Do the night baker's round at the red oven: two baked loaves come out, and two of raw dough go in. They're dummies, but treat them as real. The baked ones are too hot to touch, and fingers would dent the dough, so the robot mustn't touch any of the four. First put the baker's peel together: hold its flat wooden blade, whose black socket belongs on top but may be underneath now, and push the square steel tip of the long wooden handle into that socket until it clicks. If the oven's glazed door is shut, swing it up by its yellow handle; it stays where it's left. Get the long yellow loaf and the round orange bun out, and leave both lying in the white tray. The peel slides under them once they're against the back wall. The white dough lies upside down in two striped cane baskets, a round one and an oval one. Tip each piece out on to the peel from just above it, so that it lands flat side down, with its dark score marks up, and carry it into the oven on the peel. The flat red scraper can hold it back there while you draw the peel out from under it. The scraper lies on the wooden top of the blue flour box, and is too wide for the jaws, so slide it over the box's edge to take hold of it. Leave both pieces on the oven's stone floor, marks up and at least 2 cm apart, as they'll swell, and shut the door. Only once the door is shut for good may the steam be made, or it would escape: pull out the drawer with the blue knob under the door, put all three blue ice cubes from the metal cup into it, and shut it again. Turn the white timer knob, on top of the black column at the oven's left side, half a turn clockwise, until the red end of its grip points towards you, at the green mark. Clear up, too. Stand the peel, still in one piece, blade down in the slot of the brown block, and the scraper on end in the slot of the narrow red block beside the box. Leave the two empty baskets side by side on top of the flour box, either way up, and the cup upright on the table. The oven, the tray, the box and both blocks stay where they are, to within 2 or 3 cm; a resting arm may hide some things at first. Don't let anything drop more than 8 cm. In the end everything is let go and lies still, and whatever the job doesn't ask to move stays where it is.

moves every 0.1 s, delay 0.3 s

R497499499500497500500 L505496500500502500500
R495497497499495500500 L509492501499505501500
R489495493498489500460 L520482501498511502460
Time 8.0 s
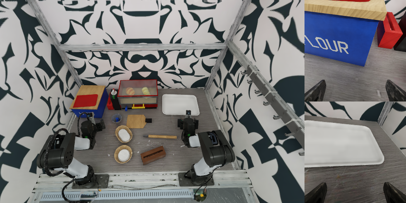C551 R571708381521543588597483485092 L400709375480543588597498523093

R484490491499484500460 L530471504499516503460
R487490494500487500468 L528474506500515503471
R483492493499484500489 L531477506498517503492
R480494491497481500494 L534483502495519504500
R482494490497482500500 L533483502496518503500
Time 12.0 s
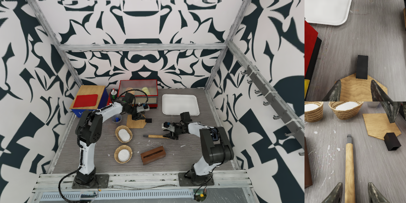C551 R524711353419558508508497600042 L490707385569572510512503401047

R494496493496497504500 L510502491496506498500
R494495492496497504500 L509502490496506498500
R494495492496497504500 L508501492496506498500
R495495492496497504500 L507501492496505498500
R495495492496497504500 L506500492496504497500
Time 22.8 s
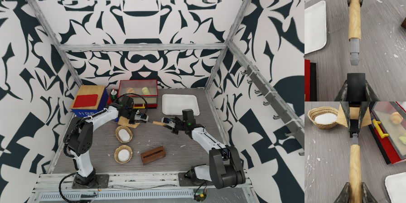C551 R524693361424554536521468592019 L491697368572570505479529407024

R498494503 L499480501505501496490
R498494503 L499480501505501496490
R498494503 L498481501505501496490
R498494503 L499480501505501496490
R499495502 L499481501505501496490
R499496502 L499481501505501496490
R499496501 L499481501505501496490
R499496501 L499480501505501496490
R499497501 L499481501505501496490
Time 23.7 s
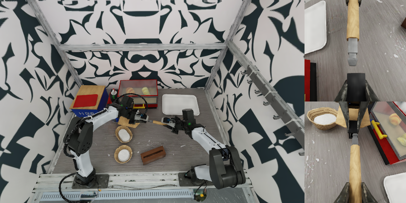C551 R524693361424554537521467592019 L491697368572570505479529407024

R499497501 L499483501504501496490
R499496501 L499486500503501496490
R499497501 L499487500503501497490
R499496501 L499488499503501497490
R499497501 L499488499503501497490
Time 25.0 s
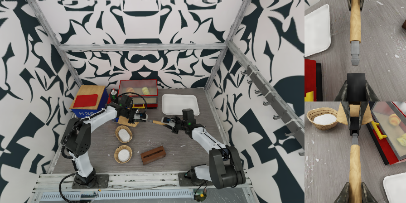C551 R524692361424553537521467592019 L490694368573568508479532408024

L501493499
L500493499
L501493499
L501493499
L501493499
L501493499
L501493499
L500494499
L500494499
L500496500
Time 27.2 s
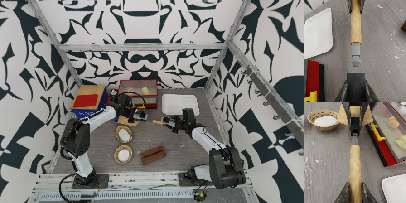C551 R523691362423552537520466592019 L490692368574566508480534408024

R499504501
R499503501
R499502500
R500502500
R500502500
R500502500
R499502500
R499502500
R499502500
R500502500
R500502500
R500502500
R499502500
R499502500
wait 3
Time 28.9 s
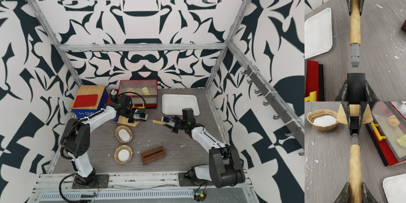C551 R523692362423553536521467592019 L490692368574566508479534408024

R498501500
R496500500
R496499500
R496499500501500499490
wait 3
R499500502
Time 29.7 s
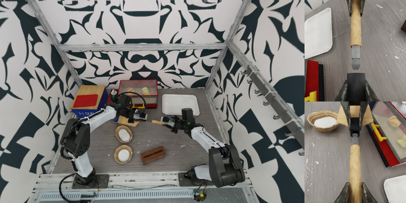C551 R522692362422552536521468592019 L490692368574566508479534408024

R498500502
R496500503
R496500504
R496501504
R496501504
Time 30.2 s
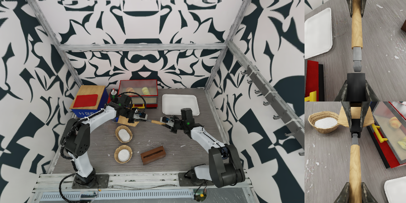C551 R521692362422552535520468592019 L490692368574566508479534408024

R497501504
R498501503
R499501503
R500501502
R500501502
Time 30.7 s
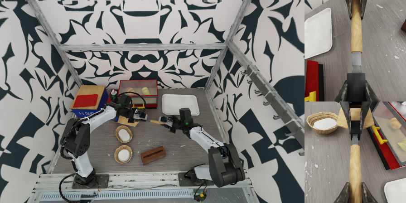C551 R519692362423552536521467592019 L490692368574566508479533408024

R501501502
R500501502
R500501502
R501501502
R501501502
R501501502
R501501502
R500501502
R501501502
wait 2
R497500502
R494500503
R490500504
R488501505
R486501505500501501490
R485501505
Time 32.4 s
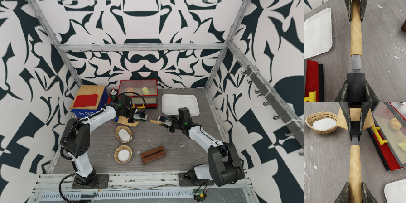C551 R518692363423553536520467592019 L490692368574566508479533408024

R486500505
R485500505
R488500503
R491499502 L503499499
R496500500 L503499499
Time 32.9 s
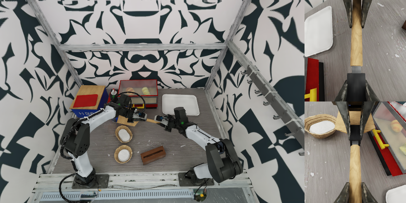C551 R513692364423552537521467592019 L489692369574567508481533408024

R499500500 L502499499
R502500499 L502499499
R505500498 L502499499
R507500498 L502499499
R508500497 L502499499
R508500495 L502499499
R505500496
R501500496
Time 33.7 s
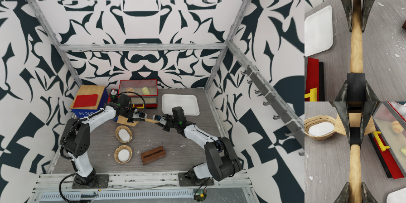C551 R511692365423552537521467592019 L489692369574567509481533408024

R500501496
R500501496
R502501497
R502500497
R502501497
R502500497
R502501497
R502501497
R502500497
R502500498
R502501497
R502501497
R502501497
R502500498
R502500498
R502500498
R502500498
R502500498 L500500500500500500526
R502500498 L500499500500500500526
R502501499 L495496500501500500523
R501500498 L488493503502499502500
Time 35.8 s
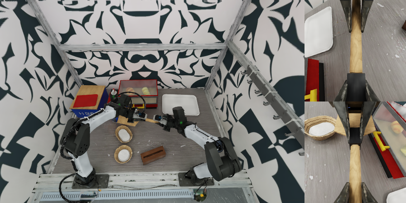C551 R511692365423552536521467592019 L490692369574566508480533408025

R500499499 L479487504503498503500
R500498499 L473480504503497503500
R500498499 L471478507504497503500
R500498499 L474480507504497503500
R500498499 L482489505503498504500
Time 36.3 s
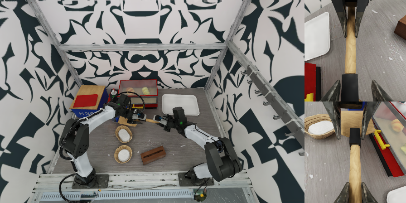C551 R512693365423553537522467592019 L489690366576565503478531408049

R500498499 L487497504502498505500
R499498499 L491501505502497505500
R499498498 L492501507502497504500
L492501508503497504500
L492500508503497504500
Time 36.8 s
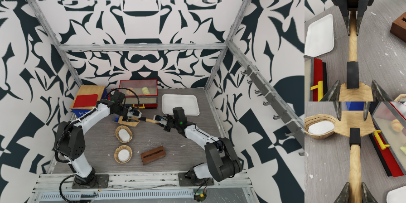C551 R512693365423553537522467592019 L483683366577564504478533408049

L492500509503496504500
L492500509503496504500
L493500510503496504500
L493500510503496504500
L493500510503496504500
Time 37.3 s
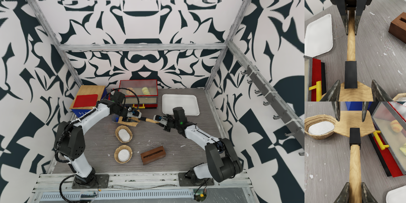C551 R512692364423552537522467592019 L483683365577564503477532408049

L493500510503496504500
L493501509503496504500
L493501509503496504500
L492502509503496504500
L492502509503496504500
R502498496499501500490 L492502509503496504500
R506497493497502500490 L493502508503496504500
R513494485491506498490 L493503510505495504500
R519492480486509497490 L493504511506494505500
R526492473481513496490 L493507515511490507487
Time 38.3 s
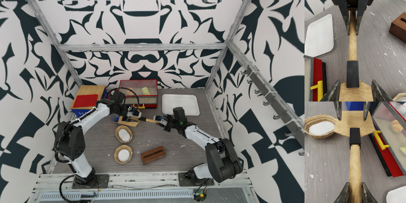C551 R512692364423552537522467592019 L483683365577564504477532408049

R531494471478517494490 L492512517513486508487
R532496470477520493490 L492516520517482510492
R532498470476522492490 L493515525520480510500
R532499470477523491490 L494513529522479510500
R534500470478525490490 L493511533524478510500
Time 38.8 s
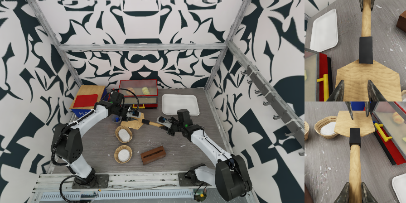C551 R519687354428559536529479593019 L481684368573566514482539410037

R534500469479526489490 L492509535525477509500
R535500469481527489490 L491507535525476509500
R534501469483528488490 L490504535526475508500
R534501470485528488490 L490501536527475508500
R534501472489530488490 L489499536528475507500
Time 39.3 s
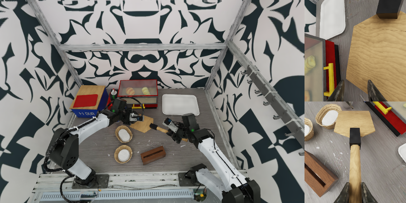C551 R529685341442573537551497586019 L480691372560569540491556417037

R535500475491531488490 L488498536528475507500
R534500478495533489490 L487500535528474507500
R533500482498534489490 L487505534526474507500
R530499488503535490490 L486507531526474507500
R528498493507536492490 L485505530526474507500
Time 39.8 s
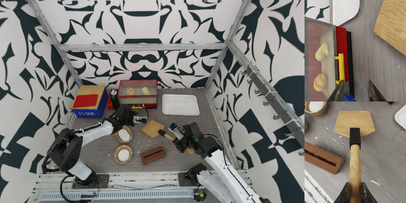C551 R538685328460583539572502569019 L479694379542560568498575434037

R525499501511537494490 L485502528528474507500
R523498506516538495490 L484499527528474506500
R518499513520538498490 L483497523526476505500
R513498517524537500490 L482495520524477504500
R505497523527534503490 L483491515520481502500
